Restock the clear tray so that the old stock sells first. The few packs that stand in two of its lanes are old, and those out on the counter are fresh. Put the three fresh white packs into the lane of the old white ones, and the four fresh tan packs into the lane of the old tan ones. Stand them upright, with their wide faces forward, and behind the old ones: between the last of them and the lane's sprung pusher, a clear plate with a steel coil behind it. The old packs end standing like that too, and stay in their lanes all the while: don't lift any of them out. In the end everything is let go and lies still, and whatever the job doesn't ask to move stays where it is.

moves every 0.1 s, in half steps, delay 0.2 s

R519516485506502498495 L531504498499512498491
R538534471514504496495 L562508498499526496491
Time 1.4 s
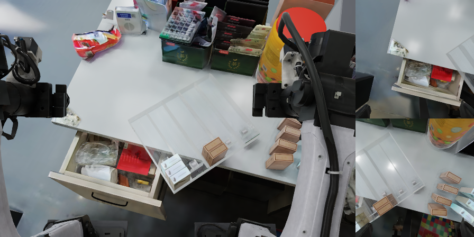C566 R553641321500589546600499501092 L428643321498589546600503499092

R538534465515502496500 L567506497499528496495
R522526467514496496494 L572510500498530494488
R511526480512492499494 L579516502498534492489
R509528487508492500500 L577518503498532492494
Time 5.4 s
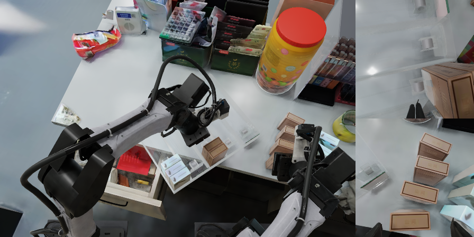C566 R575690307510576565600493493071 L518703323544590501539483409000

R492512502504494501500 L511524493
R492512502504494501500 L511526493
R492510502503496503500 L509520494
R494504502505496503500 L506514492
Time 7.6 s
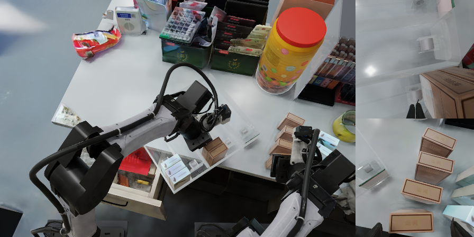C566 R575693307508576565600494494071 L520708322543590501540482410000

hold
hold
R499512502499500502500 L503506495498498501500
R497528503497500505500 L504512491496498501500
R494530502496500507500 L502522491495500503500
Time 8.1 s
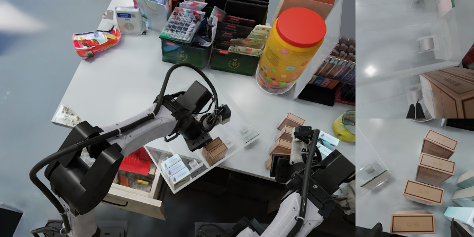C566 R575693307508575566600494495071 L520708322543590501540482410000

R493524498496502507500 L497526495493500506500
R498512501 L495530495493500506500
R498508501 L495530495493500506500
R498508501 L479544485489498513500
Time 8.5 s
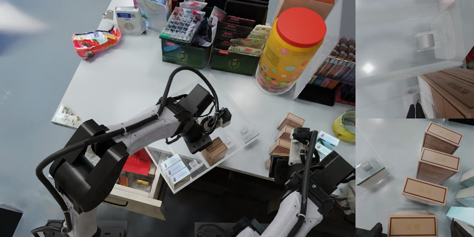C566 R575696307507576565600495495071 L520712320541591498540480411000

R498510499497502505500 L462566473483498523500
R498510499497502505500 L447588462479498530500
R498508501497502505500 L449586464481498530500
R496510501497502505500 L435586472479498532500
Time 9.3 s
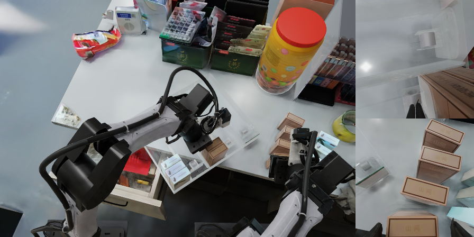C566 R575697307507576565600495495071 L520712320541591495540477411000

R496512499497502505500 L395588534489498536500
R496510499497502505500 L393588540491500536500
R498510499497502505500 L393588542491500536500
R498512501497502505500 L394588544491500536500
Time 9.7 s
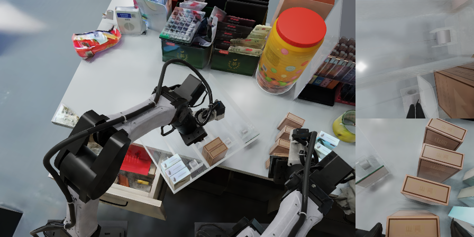C566 R574698307506576564600496495071 L515712327543590491540473412000

R498512501497502505500 L396590544491500536500
R498512499497502505500 L396590546493500535500
R496512499497502505500 L398592545493500535500
R496512499497502505500 L400592545493502535500
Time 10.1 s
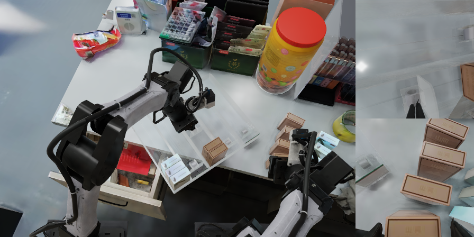C566 R575699307506577564600497495071 L510712335544589491540471413000

R498510499497502505500 L403592540493502535500
R498508501 L413594529493502535500
R498508501 L417594522492502533500
R498508501 L422594516490502534500
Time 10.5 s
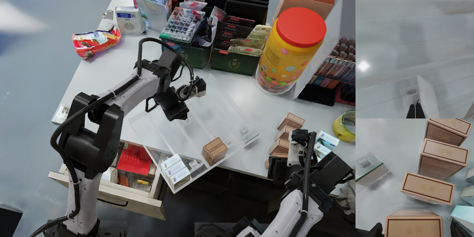C566 R574700307505577563600497495071 L504712344544589491540472413000

R498508499 L424596511490502534500
R496510499 L428596509490502534500
R496508499 L432596499490502534500
R498508499497502505500 L432596499490502534500
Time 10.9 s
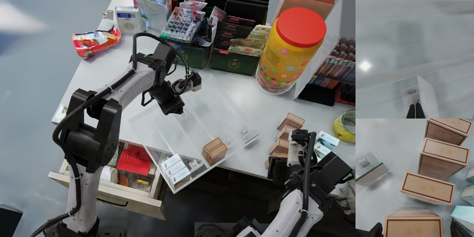C566 R574701307505577563600497495071 L501712348544590491540472413000

R498508501497502505500 L432596501488502534500
R498508501497502505500 L429596504488502534500
R498506501 L431596504490502532500
R498504501 L434596499490502532500
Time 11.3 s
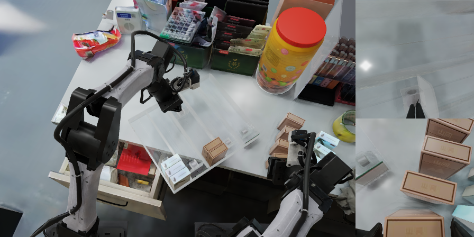C566 R574701307505578563600498495071 L500712350543590491540472413000

R498504501 L438596491490502532500
R498504501 L439596489488500532500
R498504501 L441598487488500532500
R498504501 L441596489488500532500
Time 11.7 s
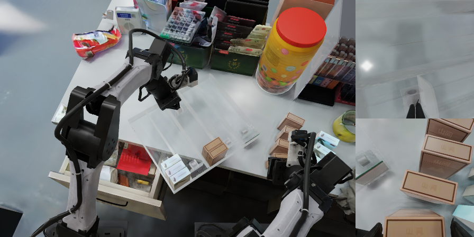C566 R574701307504578563600498495071 L499712352543590491540472413000

R498504501 L441598487488500532500
L441596489488500532500
L441596487488500532500
L441596487488500532500
L441596487488500532500
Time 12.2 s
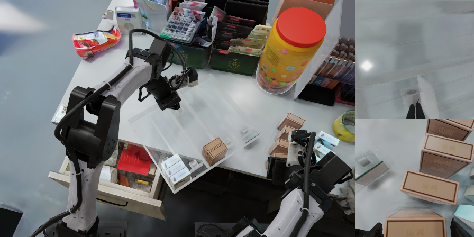C566 R574702307504578563600500494071 L499712352543590491540472413000

R502500499500500500471 L441596487488500532500
R502500499500500500471 L441596487488500532500
R500500500500500500487 L441596487488500532500
R502500499500500500488 L441596487488500532500
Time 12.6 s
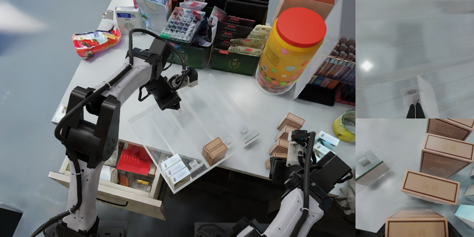C566 R574702307504578562600500494055 L499712352543590491540472413000

R502498499500500500488 L441596487488500532500
R500498500500500500488 L441596487488500532500
R513456501504502493490 L441596487488500532500
R524414504509502487490 L441596487488500532500
R523374502511502487490 L441596487488500532500
R521348503511500485490 L441596487488500532500
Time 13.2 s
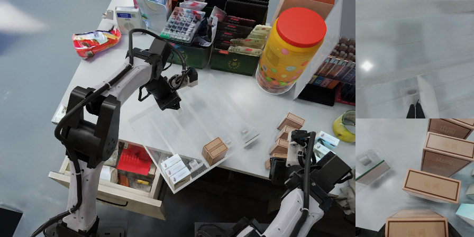C566 R573701306503579562600501494054 L499712352544590491540472413000

R511346501510490489490 L441596487488500532500
R507350504510480489490 L441596487488500532500
R477364525513472486490 L441596487488500532500
R447380541516466483490 L441596487488500532500
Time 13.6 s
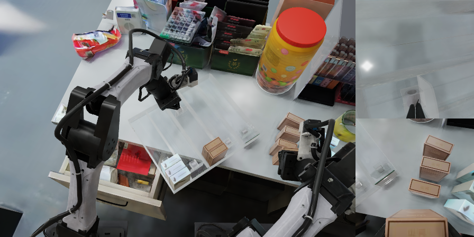C566 R573681305503579561600501494054 L499712352544590491540472413000

R426416548515468488490 L441596487488500532500
R425442546513476493490 L441596487488500532500
R431460543508484498490 L441596487488500532500
R438478541502488501490 L441596487488500532500
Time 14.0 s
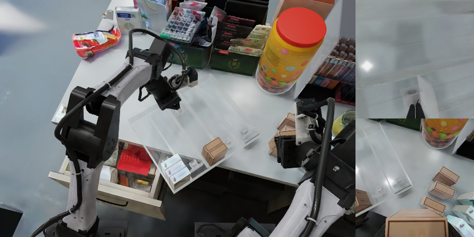C566 R564666311494576565599496513054 L499712352544590491540472413000

R440490538501490502490 L441596487488500532500
R442502538497490503490 L441596487488500532500
R465504526 L441596487488500532500
R463508524496498501490 L441596487488500532500
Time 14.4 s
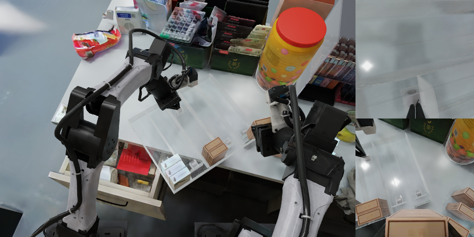C566 R551665318484575565596498527054 L499712352544590491540472413000

R452506529499494498490 L441596487488500532500
R436512533499488498490 L441596487488500532500
R462512522 L441596487488500532500
R462514522498496499490 L441596487488500532500
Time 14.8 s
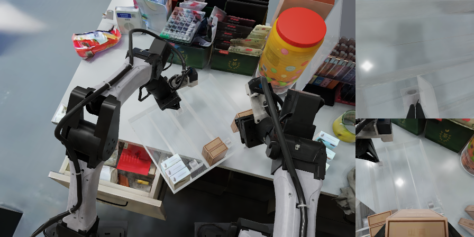C566 R541666324478574563594498535054 L499712352544590491540472413000

R454512529499492498490 L441596487488500532500
R439516535499486498490 L441596487488500532500
R460514523499494498490 L441596487488500532500
R463518524501494498490 L441596487488500532500
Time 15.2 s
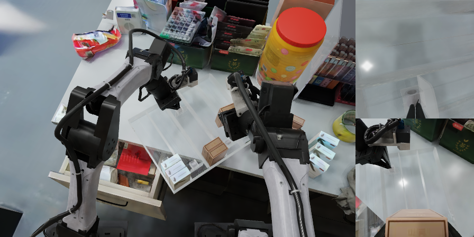C566 R531668329472574561590499543054 L499712352544590491540472413000

R454522529503492497490 L441596487488500532500
R441532534499486496490 L441596487488500532500
R464526520497492497490 L441596487488500532500
R470530520 L441596487488500532500
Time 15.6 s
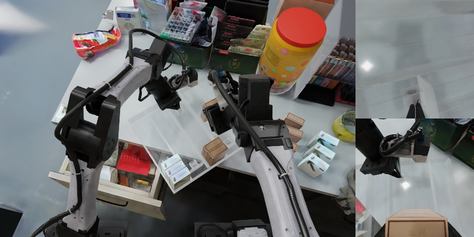C566 R521672334467573560586498550054 L499712352544590491540472413000

R471530522 L441596487488500532500
R468542521 L441596487488500532500
R479542516497504497490 L441596487488500532500
R491528513499506496490 L441596487488500532500
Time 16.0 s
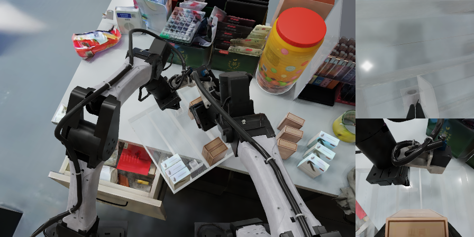C566 R513677338464573558584498554054 L499712352544590491540472413000

R496522507499504496490 L441596487488500532500
R497522505 L441596487488500532500
R499522504501502498490 L441596487488500532500
R501520504 L441596487488500532500
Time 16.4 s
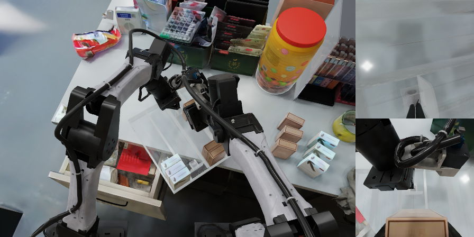C566 R510682340464574557584498554054 L499712352544590491540472413000

R501518504499500498490 L441596487488500532500
R499518504 L441596487488500532500
R499518502 L441596487488500532500
R499514502 L441596487488500532500
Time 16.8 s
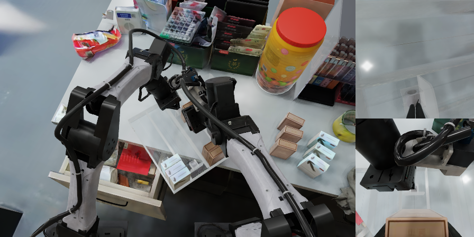C566 R509686340464574557584498555054 L499712352544590491540472413000

R501508502 L441596487488500532500
R503502503 L441596487488500532500
R503500503 L441596487488500532500
R503500503 L441596487488500532500
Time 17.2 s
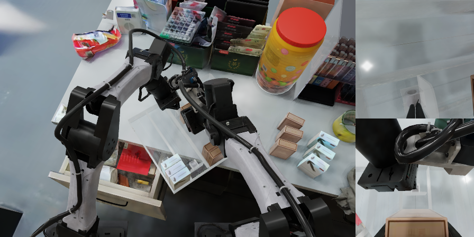C566 R508687340464574557583498555054 L499712352544590491540472413000

R505500503 L441596487488500532500
R505500503 L441596487488500532500
R505500503 L441596487488500532500
R505500503 L441596487488500532500
R505500503 L441596487488500532500
R505500503 L441596487488500532500
R505500503 L441596487488500532500
R505500503 L441596487488500532500
R503500503 L441596487488500532500
L441596487488500532500
L441596487488500532500
L441596487488500532500
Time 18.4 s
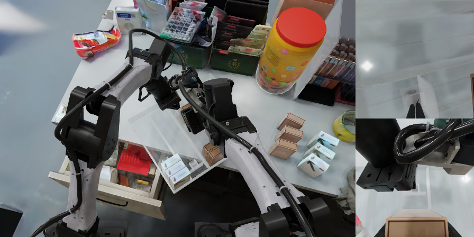C566 R509687340465574557584498555054 L499712352544590491540472413000

L441596487488500532500
R498506501499498498490 L441596487488500534500
R496510499498498499490 L441596487488500532500
R496510499 L441596487488500532500
R498512499496498499490 L441598487488500532500
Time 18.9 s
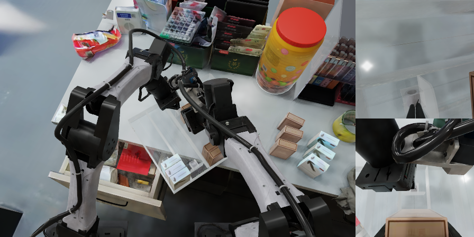C566 R509688340465574557584498554054 L499712352544590491540472413000

R499514498 L441596487488500532500
R498512499 L441596487488500532500
R499514498496498499490 L441596487488500532500
R499516496493498498490 L441596487488500532500
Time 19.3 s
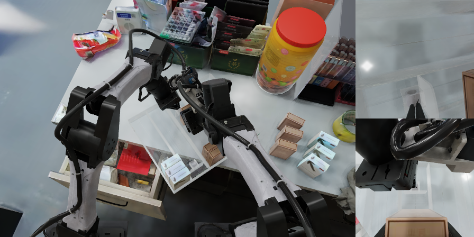C566 R508690340465576556584498555054 L499712352544590491540472413000

R499514496 L441596487488500532500
R499512498 L441596487488500532500
R499514498496498499490 L441596487488500532500
R499512496 L441596487488500532500
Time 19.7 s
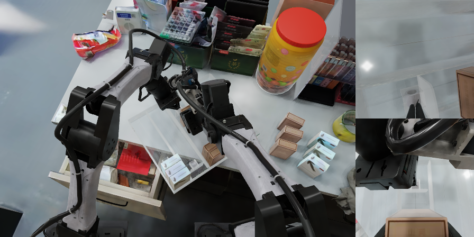C566 R509692340466577554584499555054 L499712352544590491540472413000

R499514496496498499490 L441596487488500532500
R499514496496498499490 L441596487488500532500
R499514496493498498490 L441596487488500532500
R496512501498498499490 L441596487488500532500
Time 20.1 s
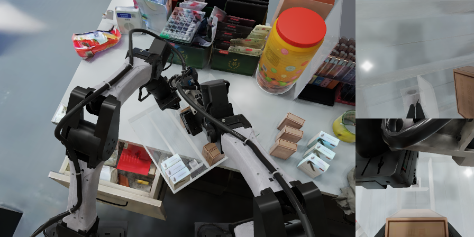C566 R509694340466578552584500555054 L499712352544590491540472413000

R494508508 L441596487488500532500
R494506508 L441596487488500532500
R494506510502498499490 L441596487488500532500
R493504514 L441596487488500532500
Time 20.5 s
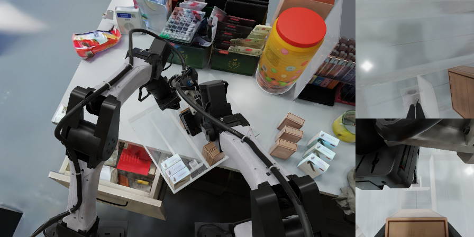C566 R508696340466579551584500555054 L499712352544590491540472413000

R494504510 L441596487488500532500
R492504510502498501490 L441596487488500532500
R491500515 L441596487488500532500
R492502510 L441598487488500532500
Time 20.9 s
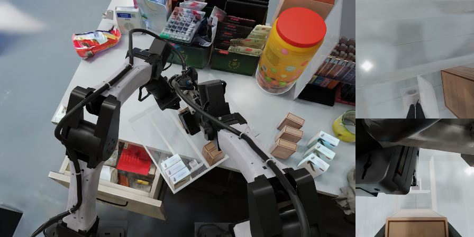C566 R508698342466579551583500555054 L499712352544590491540472413000

R495508505 L441596487488500532500
R495508503500498500490 L441596487488500532500
R496506501 L441596487488500532500
R497510497496498499490 L441596487488500532500
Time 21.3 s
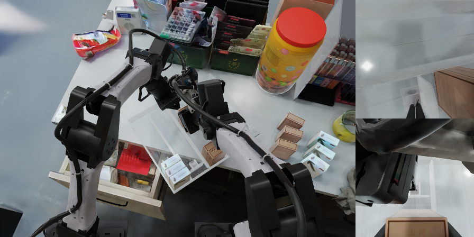C566 R507699344466578552583500555054 L499712352544590491540472413000

R497514497 L441596487488500532500
R497514497 L441596487488500532500
R499520496493498498490 L441596487488500532500
R500500500500500500490 L441596487488500532500
